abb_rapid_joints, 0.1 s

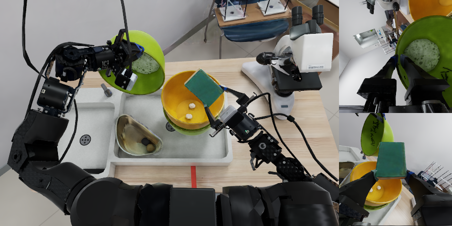R joints 1 48 -32 111 12 -5 17, 321 -54 297, 77 63 4, 55 -70 45, 55. L joints -75 -60 54 84 44 -28 -48, 412 142 396, 57 -67 -47, -11 51 -85, 6. Camera -4 10 864, 43 9 -90, 2 -100 -9
T_ROB_R: MoveAbsJ [0.9,47.9,-31.9,111.1,11.6,-5.3,17.2], vmax, fine, tool0;
T_ROB_R: g_MoveTo 54.9;
T_ROB_L: MoveAbsJ [-75.3,-59.8,53.9,84.3,43.5,-28.0,-47.7], vmax, fine, tool0;
T_ROB_L: g_MoveTo 5.6;

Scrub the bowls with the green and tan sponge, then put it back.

T_ROB_R: MoveAbsJ [-6.1,51.8,-29.0,111.4,14.6,-8.7,19.1], vmax, fine, tool0;
T_ROB_R: g_MoveTo 13.4;
T_ROB_L: MoveAbsJ [-72.4,-59.1,51.5,82.9,38.8,-28.8,-42.4], vmax, fine, tool0;
T_ROB_L: g_MoveTo 0.0;
